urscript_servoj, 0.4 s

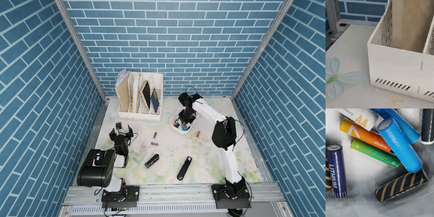R joints 27 133 123 -78 -6 66, 404 -82 100, -2 12 -99, -64 -77 -8, 14. L joints -3 87 11 65 -18 -1, 356 341 126, 95 27 -18, 27 -96 -3, 91. Camera -111 85 895, 64 -2 -77, -2 -100 1
servoj([0.4630, 2.3222, 2.1548, -1.3655, -0.1103, 1.1583]) # right
rq_move(216) # right
servoj([-0.0495, 1.5158, 0.1939, 1.1378, -0.3160, -0.0245]) # left
rq_move(0) # left

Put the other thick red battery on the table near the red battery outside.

servoj([0.4187, 2.0557, 1.8046, -1.3063, -0.0983, 1.1053]) # right
rq_move(255) # right
